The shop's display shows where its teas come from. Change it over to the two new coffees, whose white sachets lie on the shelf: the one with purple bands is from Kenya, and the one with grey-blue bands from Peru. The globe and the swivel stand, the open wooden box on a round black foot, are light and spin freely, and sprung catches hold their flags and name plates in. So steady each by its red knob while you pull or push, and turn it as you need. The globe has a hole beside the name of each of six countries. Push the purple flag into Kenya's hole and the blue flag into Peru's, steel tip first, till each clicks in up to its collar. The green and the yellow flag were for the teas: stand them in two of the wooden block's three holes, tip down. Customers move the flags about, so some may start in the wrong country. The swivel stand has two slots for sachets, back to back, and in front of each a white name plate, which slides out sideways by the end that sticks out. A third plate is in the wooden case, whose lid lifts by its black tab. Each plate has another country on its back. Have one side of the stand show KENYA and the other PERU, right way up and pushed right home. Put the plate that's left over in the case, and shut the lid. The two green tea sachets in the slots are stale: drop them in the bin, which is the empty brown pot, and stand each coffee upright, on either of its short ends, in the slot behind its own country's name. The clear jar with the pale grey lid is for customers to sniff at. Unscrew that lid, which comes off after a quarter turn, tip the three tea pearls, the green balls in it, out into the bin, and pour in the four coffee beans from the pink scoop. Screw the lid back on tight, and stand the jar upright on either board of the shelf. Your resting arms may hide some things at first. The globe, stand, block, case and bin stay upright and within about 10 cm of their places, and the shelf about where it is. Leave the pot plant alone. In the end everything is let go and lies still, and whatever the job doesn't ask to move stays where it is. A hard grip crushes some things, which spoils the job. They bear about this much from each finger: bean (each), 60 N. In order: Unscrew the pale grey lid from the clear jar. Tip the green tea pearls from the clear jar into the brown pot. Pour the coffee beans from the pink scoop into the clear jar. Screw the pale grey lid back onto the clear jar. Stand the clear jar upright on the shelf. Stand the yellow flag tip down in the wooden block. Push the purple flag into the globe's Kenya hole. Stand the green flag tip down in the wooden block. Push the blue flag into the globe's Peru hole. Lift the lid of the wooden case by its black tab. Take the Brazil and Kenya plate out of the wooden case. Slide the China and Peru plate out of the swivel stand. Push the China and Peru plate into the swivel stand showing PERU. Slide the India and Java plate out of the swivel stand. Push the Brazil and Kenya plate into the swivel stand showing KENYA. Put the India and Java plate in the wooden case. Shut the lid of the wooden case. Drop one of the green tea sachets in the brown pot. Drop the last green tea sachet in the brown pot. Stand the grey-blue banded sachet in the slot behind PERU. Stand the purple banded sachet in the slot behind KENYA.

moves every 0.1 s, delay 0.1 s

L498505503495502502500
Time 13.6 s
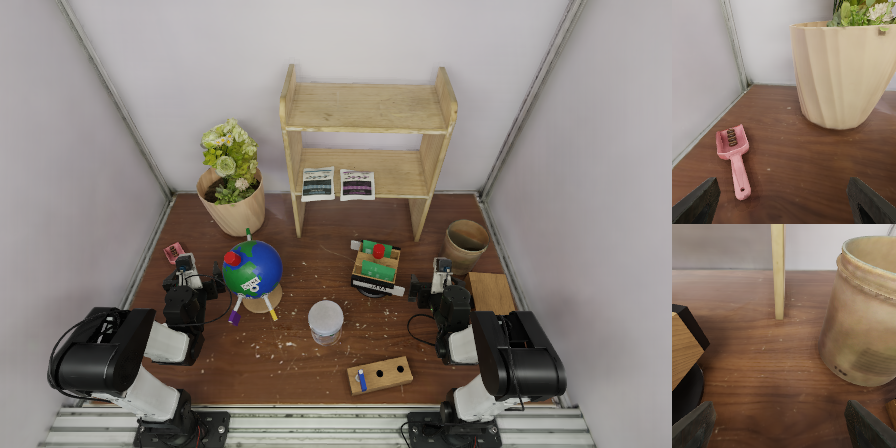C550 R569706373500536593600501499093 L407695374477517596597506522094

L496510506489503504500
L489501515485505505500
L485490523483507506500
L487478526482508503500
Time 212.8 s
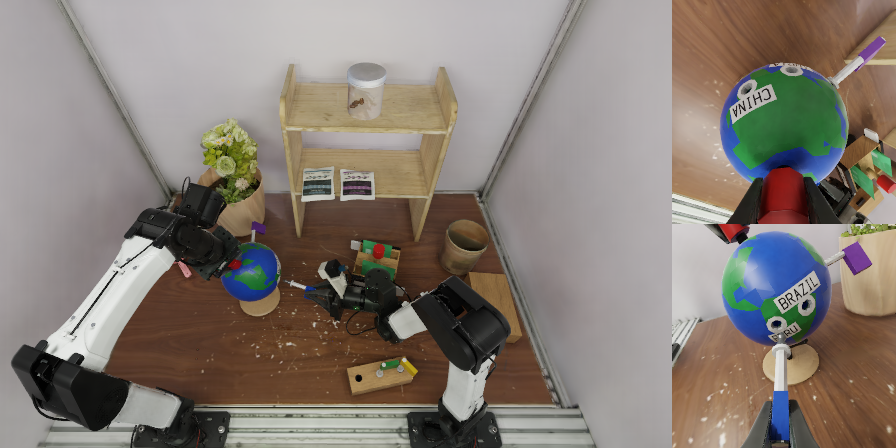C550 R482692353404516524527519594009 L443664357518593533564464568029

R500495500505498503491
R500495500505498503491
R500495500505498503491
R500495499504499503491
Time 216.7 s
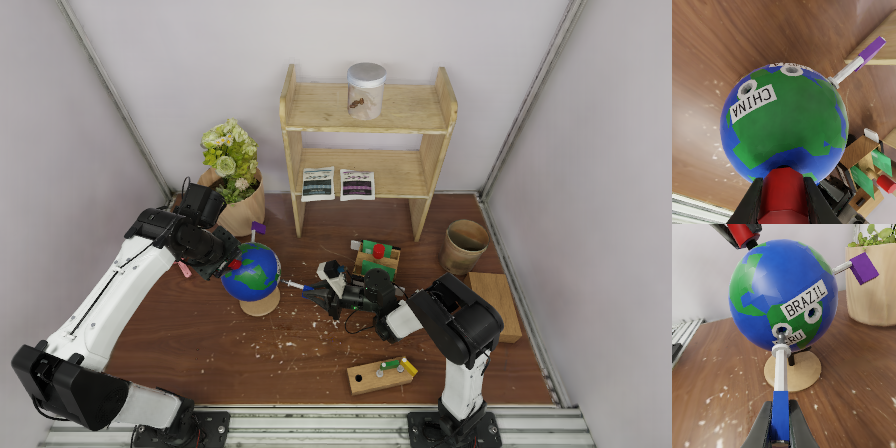C550 R481691353403512522524516596009 L443664357518593533564464568029

R496501502
R496502502
R496503502
R495502502500499500491
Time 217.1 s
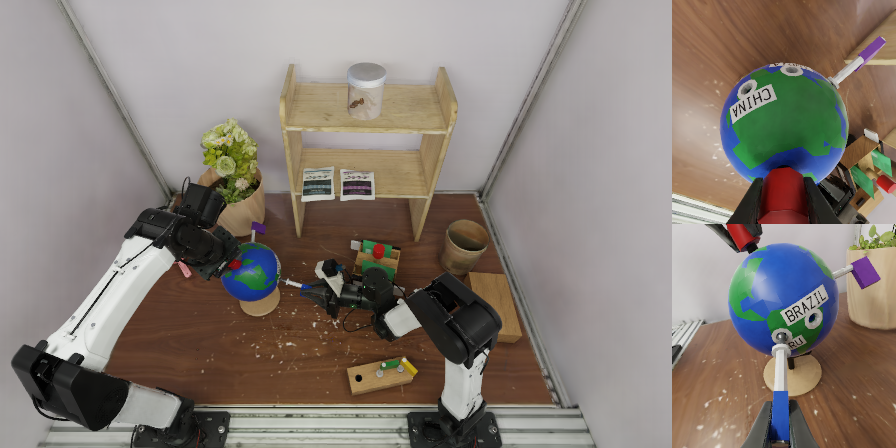C550 R480691354403512521523515596009 L443664357518593533564464568029

R494502503
R495501502
R497501501
hold
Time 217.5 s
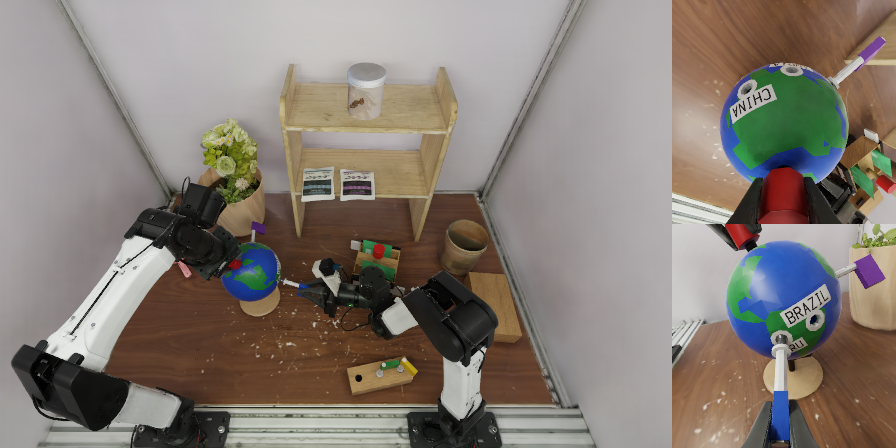C550 R478691354403512521522515596009 L443664357518593533564464568029

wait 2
R497500501501502500491 L500508491495501501490
R495499501501505499491 L500515482490501501490
R492496501501504500491 L501521476486502501490
R491494501502502501491 L502527470482503501490
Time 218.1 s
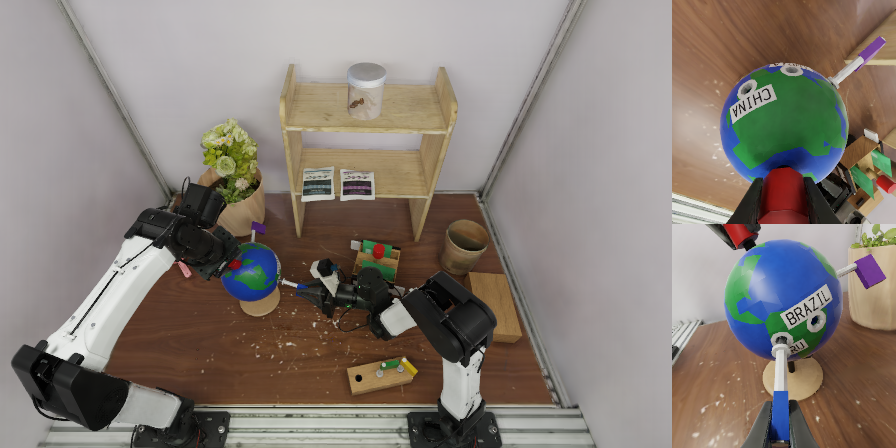C550 R477691354403512522524515596009 L443664357518593533564464568029

R492493502 L504526471482504500490
R490491502 L506525471482504499490
R490490502503500502491 L507522471483505499490
R489490501503499502491 L508522470483505499490
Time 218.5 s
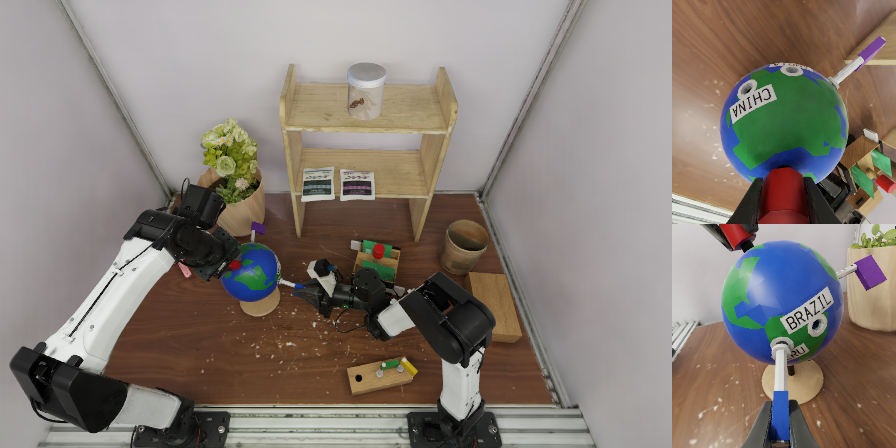C550 R475691355404513524525515596009 L442664357518593533564463568029

R494491501503499503491 L508522470483505499490
R494491500503499503491 L508522470483505499490
R495493501502499502491 L505518477486504499490
R497495502 L503515482489503500490
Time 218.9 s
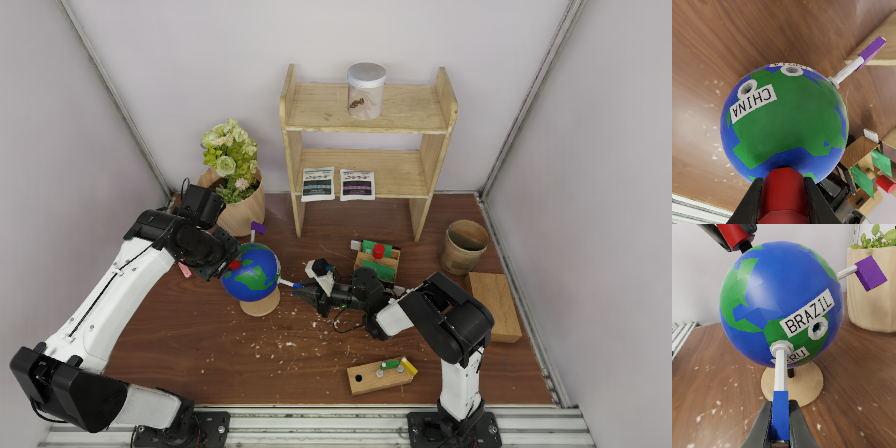C550 R474691355404513524526515596009 L442664357518593533564463568029

R498496502501500501491 L502512486492502500490
R499497502 L501510489493501500490
R499498503 L500509491494501501490
R500498503 L500508494495501501490
R500499503500500500491 L499506495497500500490
R501500503 L499503497498500500490
R502501503 L498502499499500500490
R502501504 L498502500
R502501504 L499502499
R501501504 L500502499
R501501503 L499502499
R501501503 L499502499
R501501503 L499502499
R501501502 L500502499
L500502499
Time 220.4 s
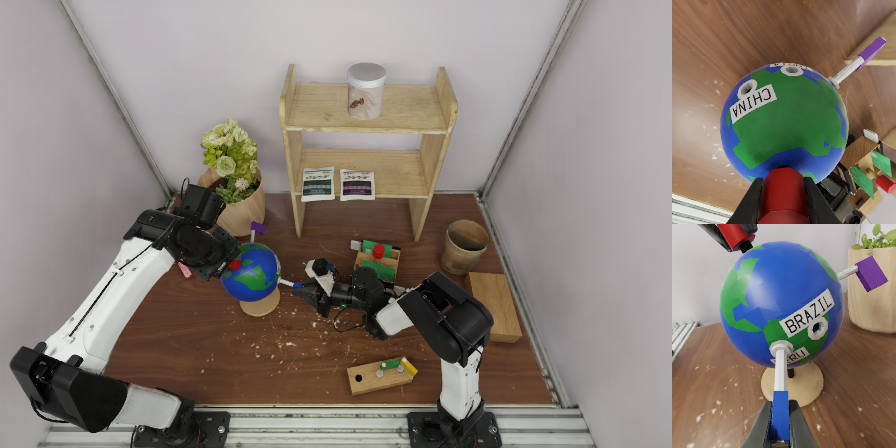C550 R474691355404512523525515596009 L442664357518593533564463568029

L500502499
L499502499
L499502499
L500502499
L500502499
L500502499
R500501500499501500521 L499502499
R500501500499501500521 L499502499
R500501500499501500518 L500502499
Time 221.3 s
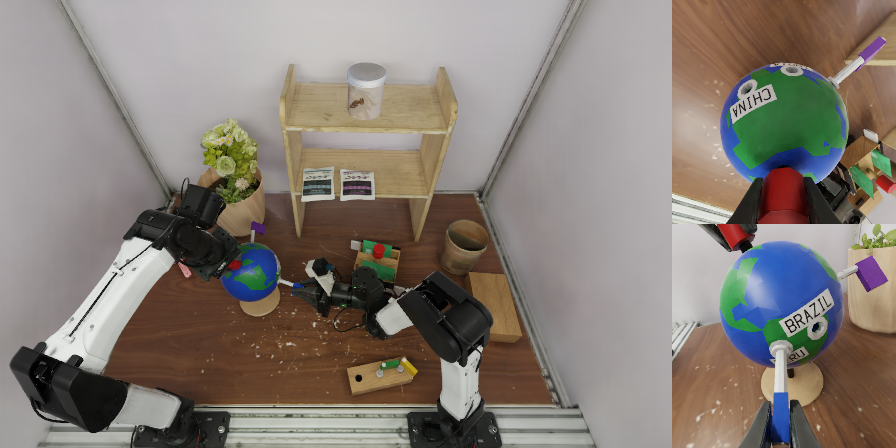C550 R474691355404512523525515596020 L442664357518593533564463568029

L500502499
L500502499
L499502499
R505499497500499500500 L499502499
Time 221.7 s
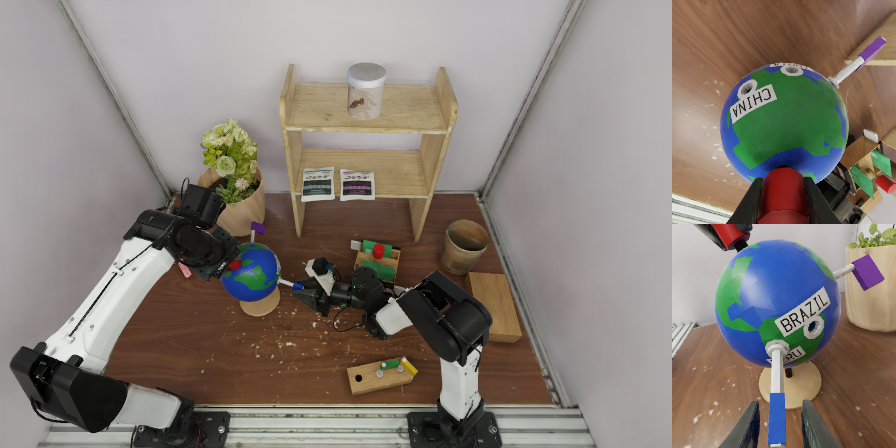C550 R474691356404513524526515595029 L442664357518593533564463568029

R510498494 L500502499
R519497491 L500502499
R528494489 L500502499
R527490491 L499502499
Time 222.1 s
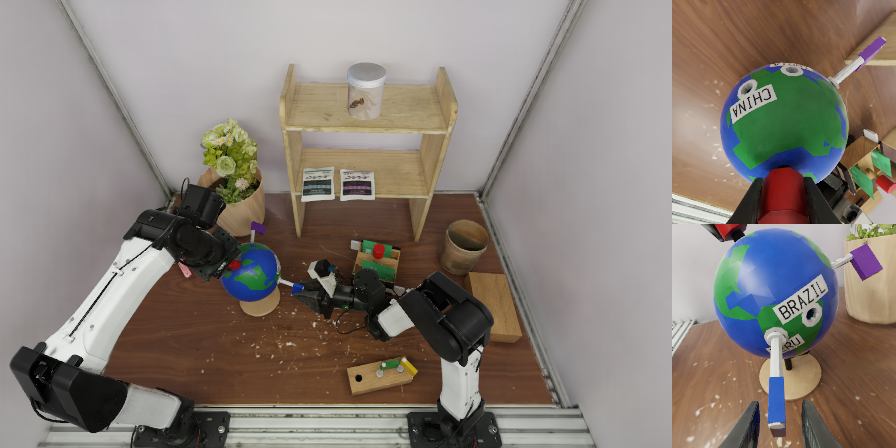C550 R477693355404515525527517595029 L442664357518593533564463568029

R521489492502498501500 L499502499
R512495491498499499500 L500502499
R508499490493501497500 L500502499
R509501491490503496500 L500502499
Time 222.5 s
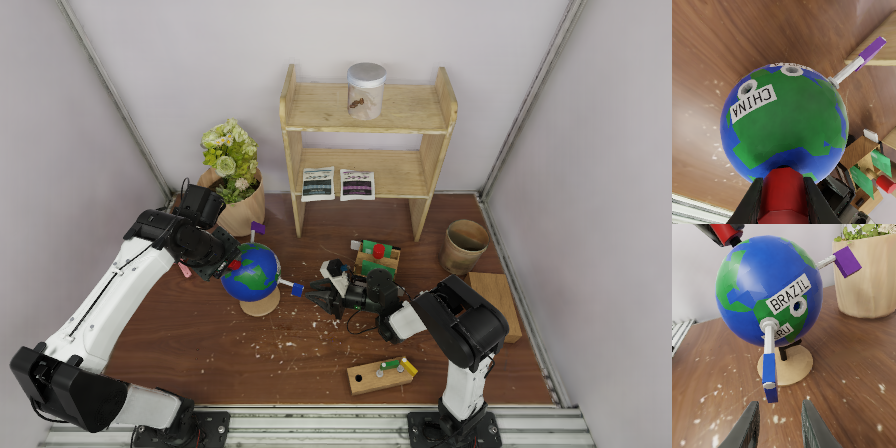C550 R484692354405515527529518594029 L442664357518593533564463568029

R510503493488505495500 L499502499
R512506495487507495500 L500502499
R512507495486507494500 L500502499
R517507495483510493500 L500502499497488496490
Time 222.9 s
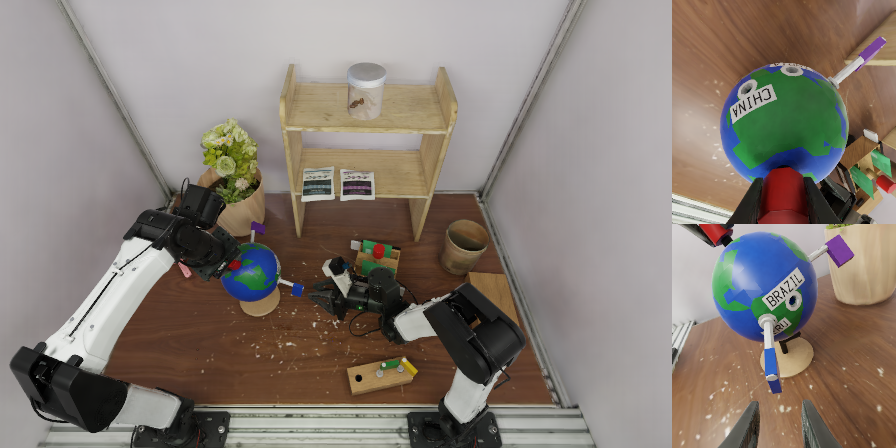C550 R486692354407521529534526590029 L442664357518593533564463568029

R521506495480513492500 L499502499494476492490
R525506494479516491500 L499502499492460486490
R527508494478517489500 L499502499490449482490
R529512494477518488500 L499502500489448482490
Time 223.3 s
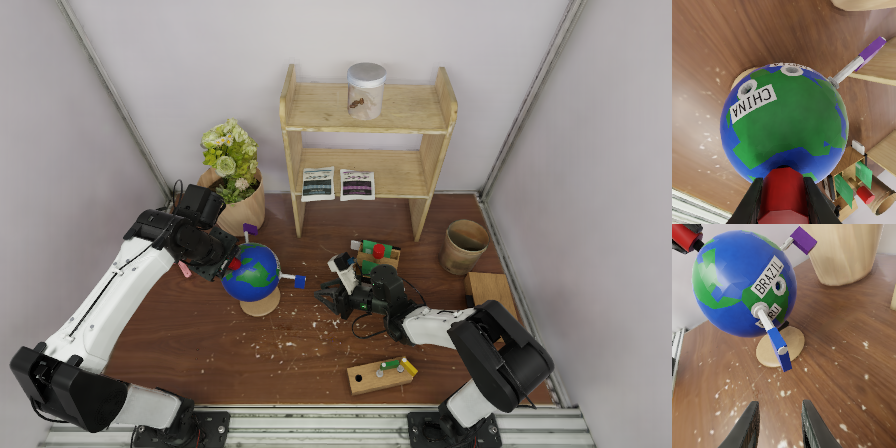C550 R491690353412532536547537580029 L442665357518593533544463582029

R531512495477519488500 L499502499489450482490
R532508497479520488500 L499502500492464488490
R533504498480521488500 L500502500495478492490
R534502498481521488500 L500501501498488496490
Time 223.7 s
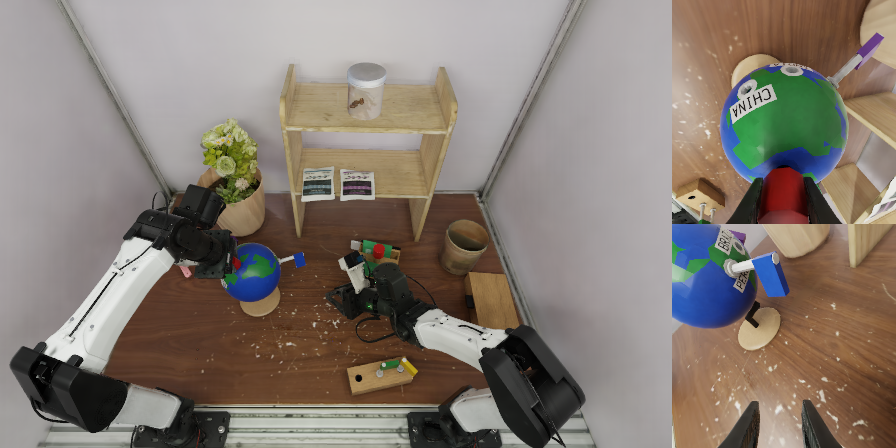C550 R499692352424549544565545562029 L442665356518593532501467594029

R536502497482521488500 L500501501499494498490
R538502496483522487500 L501500501500496498519
R539502495484522486500 L500499502502498498519
R540500495485522486500 L500497502502498499515
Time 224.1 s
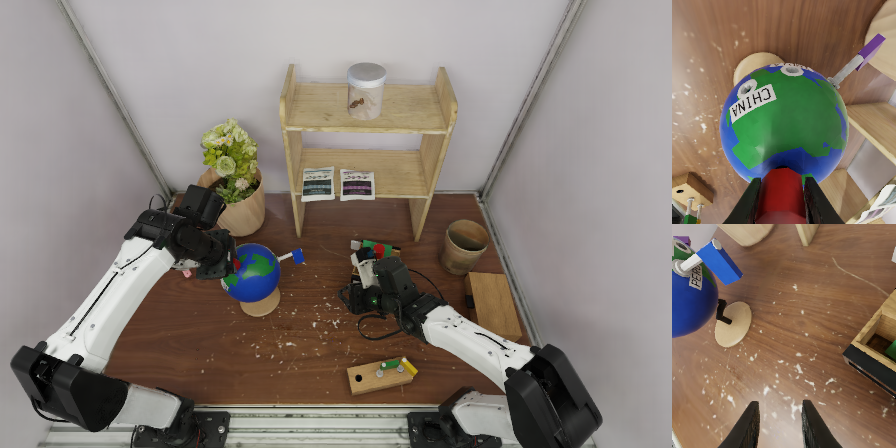C550 R508692352440564548580545540029 L442666356517594530494470595039

R541498494485522486500 L501489502505499498500
R543498493486523486500 L501485503509511502500
R543497493487523485500 L500485503511524506500
R542497493489522486529 L501485503513536510500
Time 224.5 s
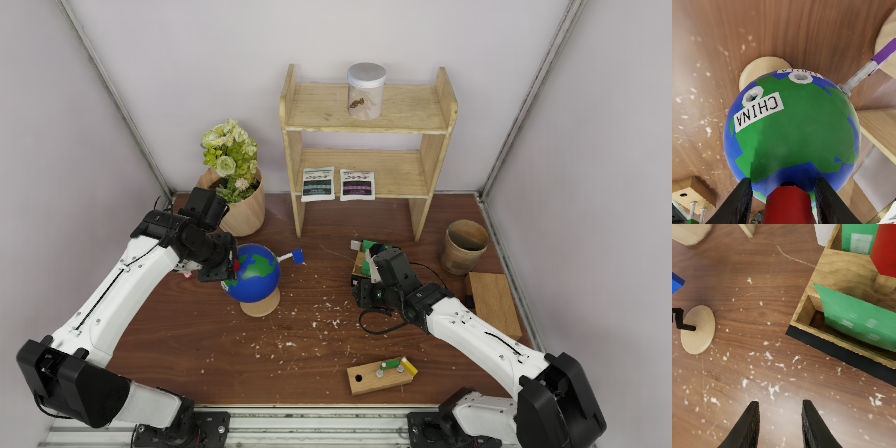C550 R518691352459577549591538516029 L442668356516595528497472596047

R538497493490519487529 L501485503514541511500
R534499493491517488516 L502485502513541511500
R525501494493512491500 L502485502511531507500
R522502495495510492500 L503485502510525505500
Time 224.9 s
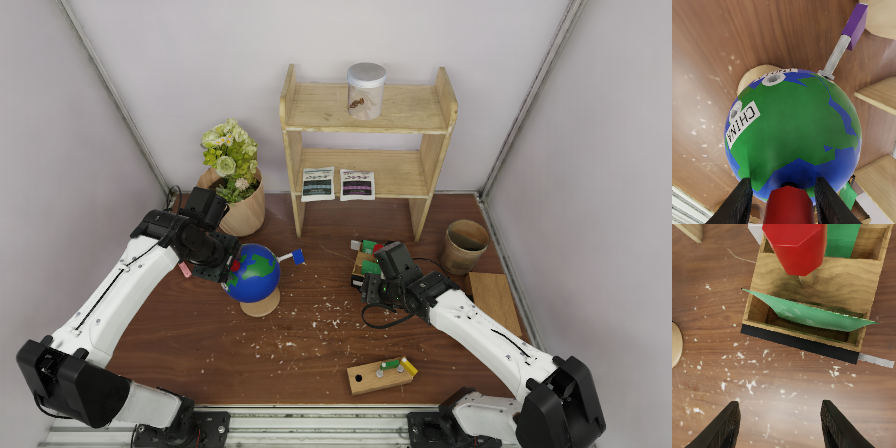C550 R527689352477584548596528497057 L441668356515595529532468589047

R520501496496509493500 L503486501509521504500
R518499497496508494500 L503486501509519503500
R516497499497508494500 L503486501508517502500
R516497498497508494500 L503486501508516502500
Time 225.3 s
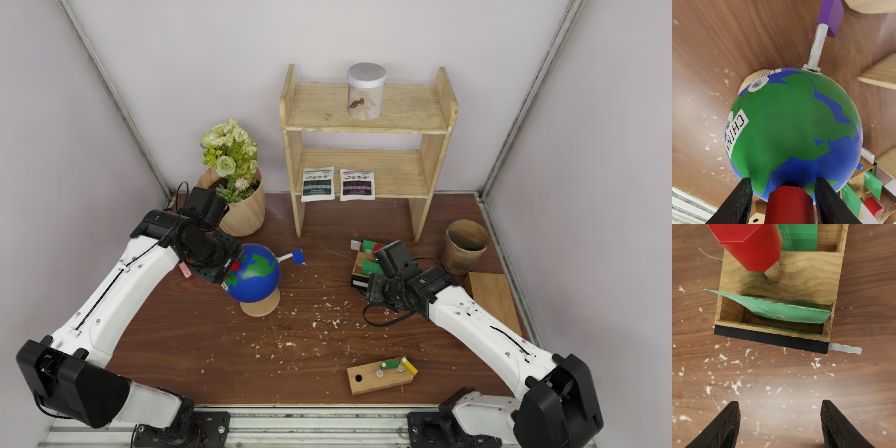C550 R531689351485588546597523488057 L441668356515594529550467580047

R516498498497507494500 L503486501508516502500
R514498498497506495500 L503486501508514501500
R512498498498505496500 L503486501507510500500
R508498498499503497500 L503486501506507499500
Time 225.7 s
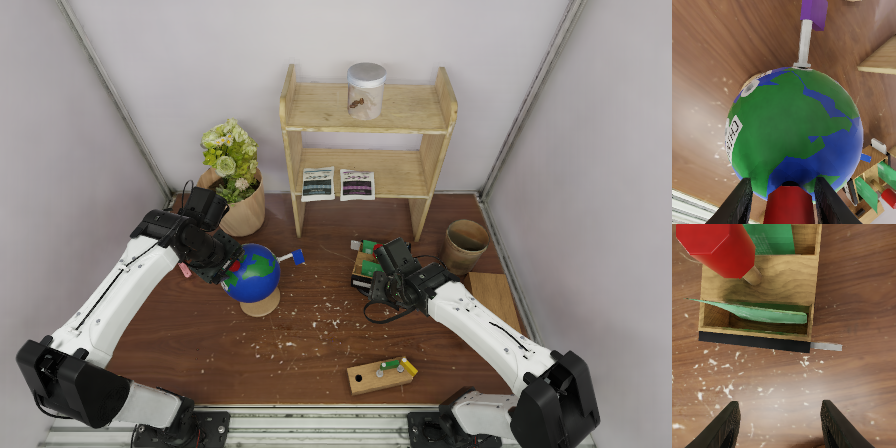C550 R534689351491589544597518482057 L441668356515594530561468573047

R507498498 L502486501506504498500
R505498499 L503486500506504498500
R505498499 L503486500505503497500
R504497499 L502486501505502497500
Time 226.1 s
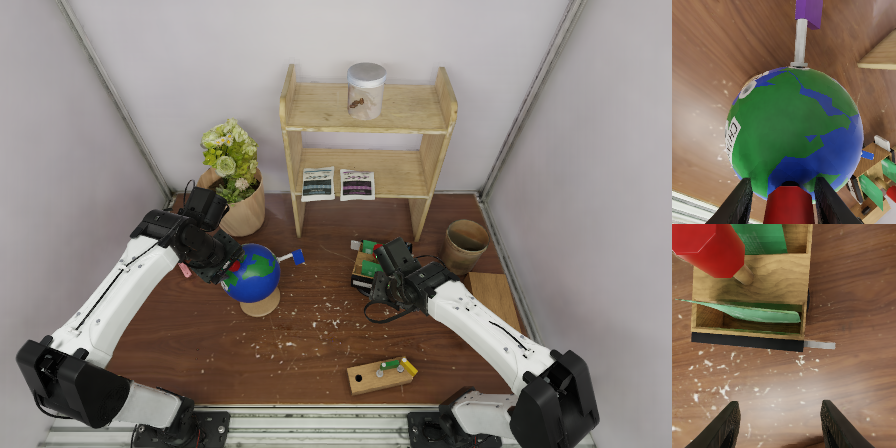C550 R535689350493590544597517481057 L441668356515594530563468570047

R503498500 L502487501505501497500
R502498500 L502488501505501498500
L502490502504501498500
L502494503
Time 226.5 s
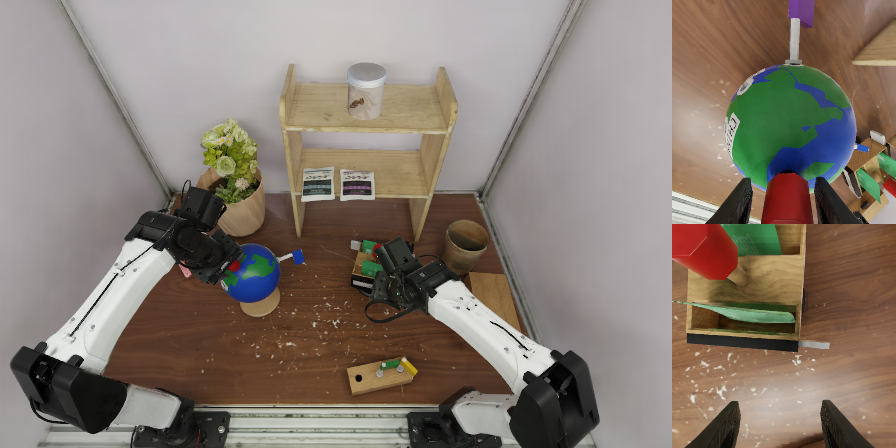C550 R536689350495590544597516480057 L442665356517593532564465568047

L501498503
L501500502
L500501502
hold
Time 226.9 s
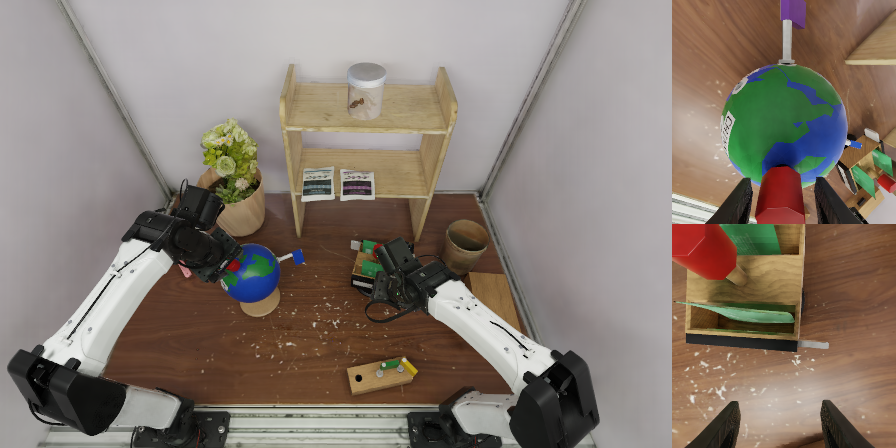C550 R536689350495590544597516480057 L442664356518593533564463567047

hold
hold
hold
hold
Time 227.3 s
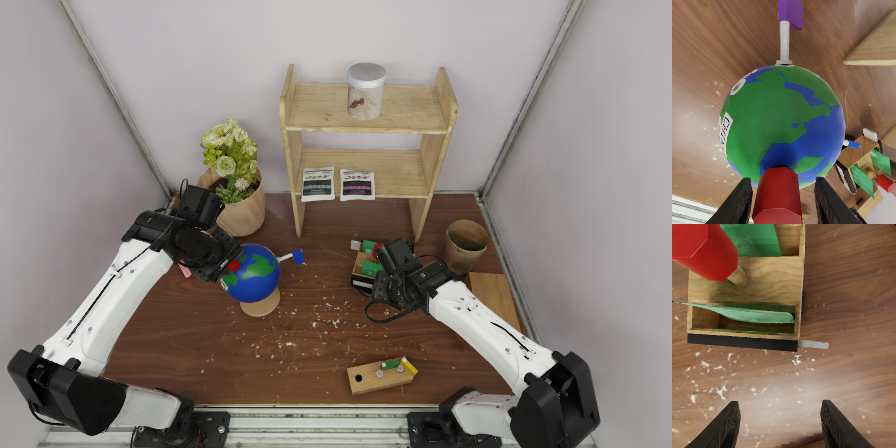C550 R536689350495590544597516480057 L442664357518592534564463567047

R510499500498507496500
R521498500496513492500
R530498500494519489500 L500501500499499500466
R535503498492522486500 L500502500499499500466
R538507496491524485500 L500501500499499500481
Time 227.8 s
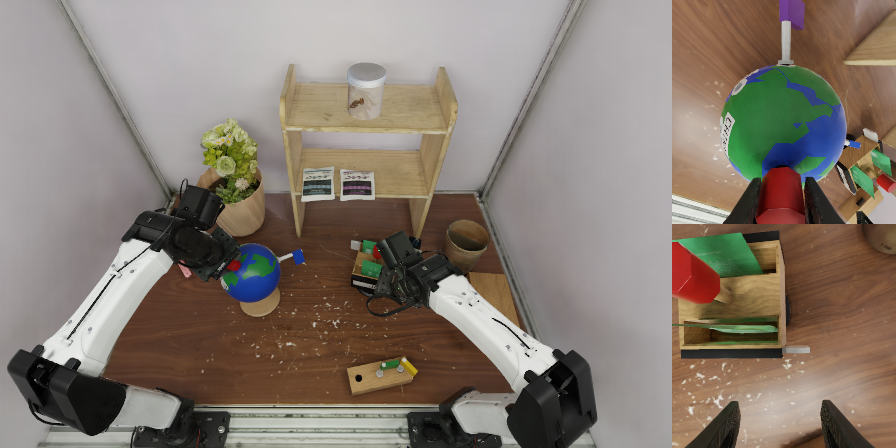C550 R541686352504590543594511469057 L442664356518592534564463567031

R539507495492525485500 L500501500500500500485
R539507496494526486500 L500501500499500500485
R538508496495527486500 L500501500500499500485
R537509498496527487500 L500501500498491497490
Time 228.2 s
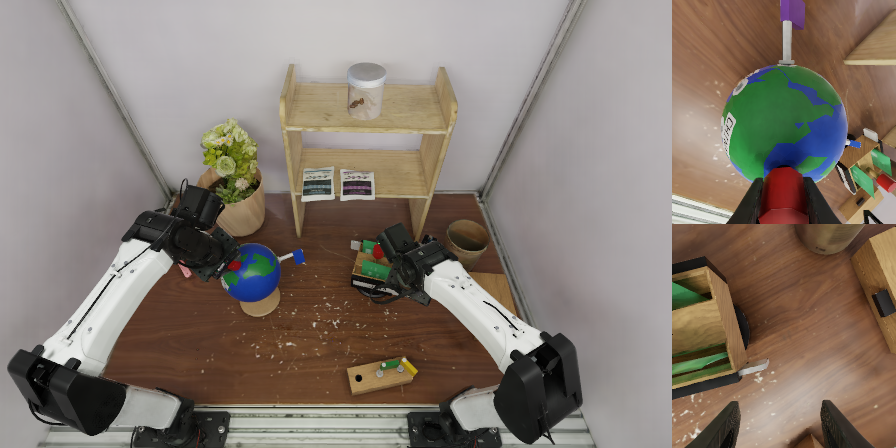C550 R551686353524590536585499447057 L442664356518592534564463567029

R536510498497527487500 L500501500496483494490
R535511499498528488500 L500501500494473490490
R534512499499528488500 L500501500493466487490
R534514499500528489500 L500501501493465487490
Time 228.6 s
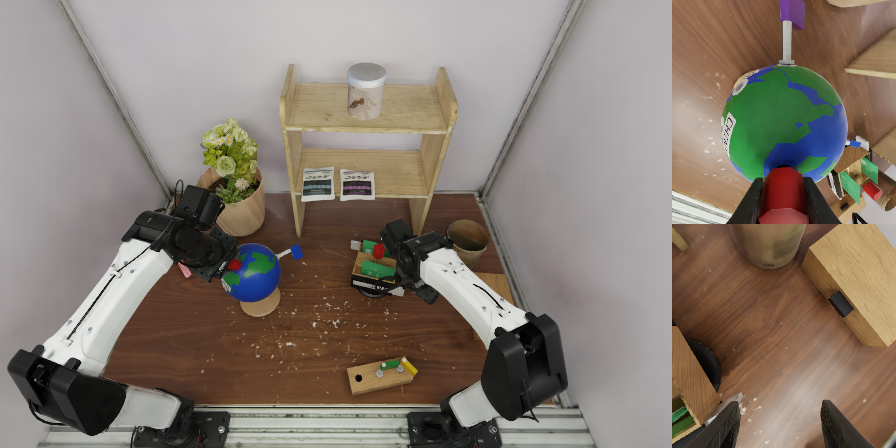C550 R560688354540588526568491427057 L442664356518592534551462577029

R533515499501528490500 L500501501493466487490
R533515498503528490500 L501501501495476491490
R532516499503527491500 L501500501497485494490
R531517498504527491500 L501500502499492497490
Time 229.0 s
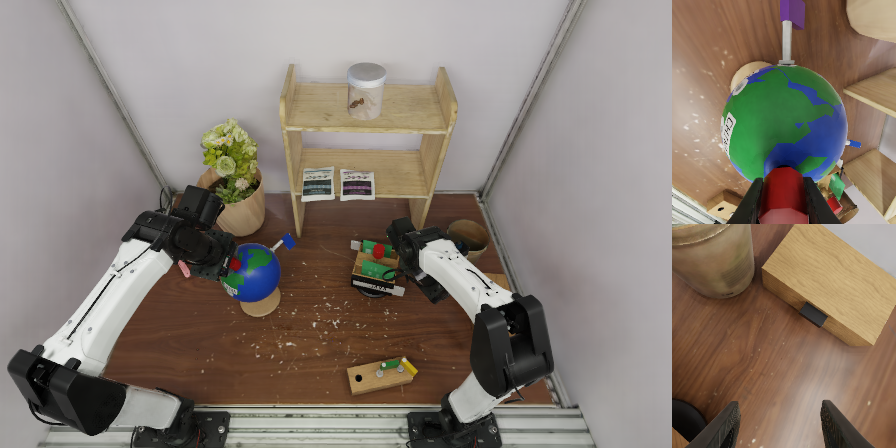C550 R570692355552584516544490411057 L442664356518593533524463590029

R531519498505527492500 L501500502499495498490
R530520499506527492500 L501500502500497499519
R529521499507526493500 L501500502500498499519
R529523498506525493500 L501500502500499499515
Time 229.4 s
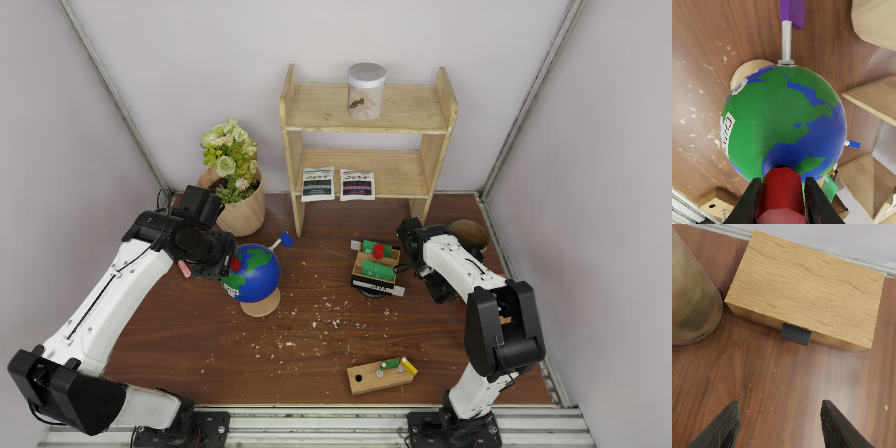C550 R579697356559581506518494402057 L442664356518593533519464591039

R528524496505523494500
R523523493501517494500
R518521490497511495500
R511516489495506495500 L498496494499500501500
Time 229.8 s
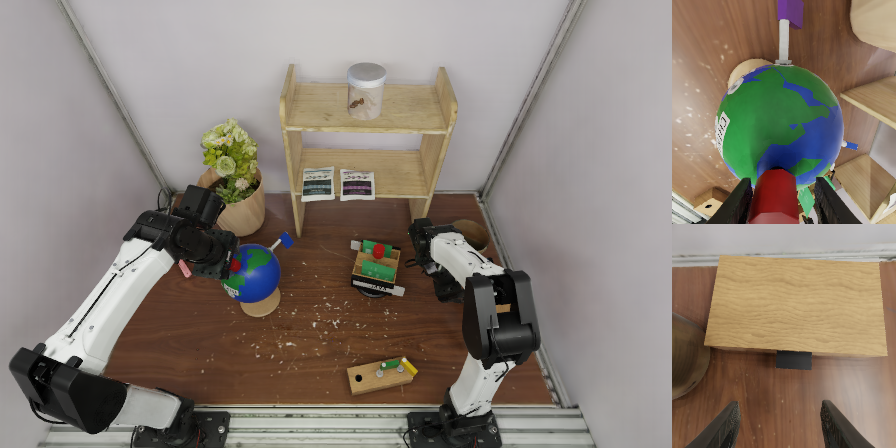C550 R586701357561579499496502400057 L442665357518592534518463591047

R507513489495503496500 L496492490497500501500
R505510489494502496500 L495487488
R505510488494501496500 L494485487
R505509488493501496500 L494488487497501501500
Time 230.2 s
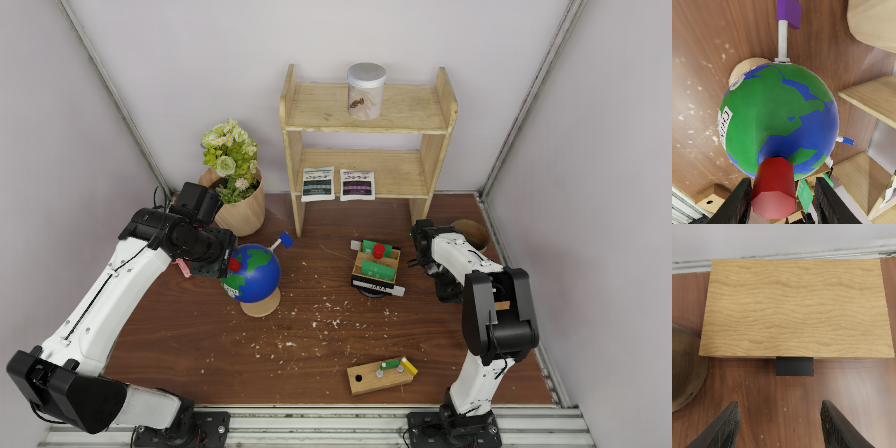C550 R587703358562579498493504400057 L442661356518592534518463591047

R504509488493501497500 L494491488497501501500
R503508489494500497500 L494492489497500501500
R502505491495500498500 L495495491497500502500
R502501494497500499500 L496495493498500501500
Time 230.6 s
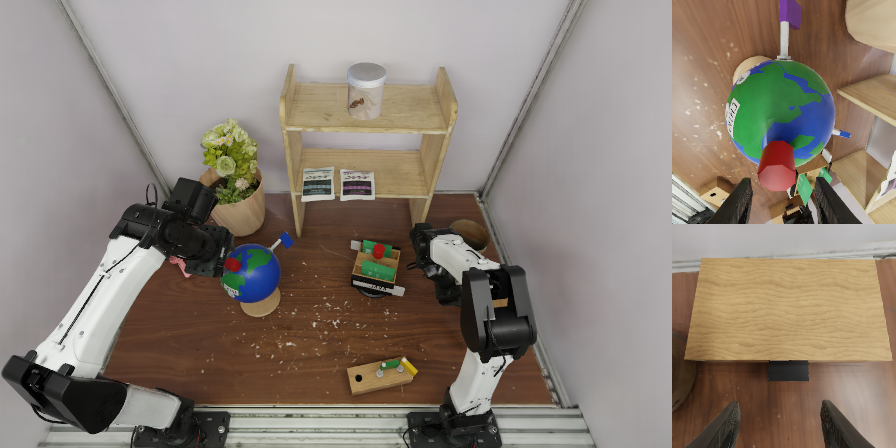C550 R588705356563577495492501400057 L441657354518592533517463591047

R501499497 L496495495499500501500
L496494496
L496494497500500501500
L496497497
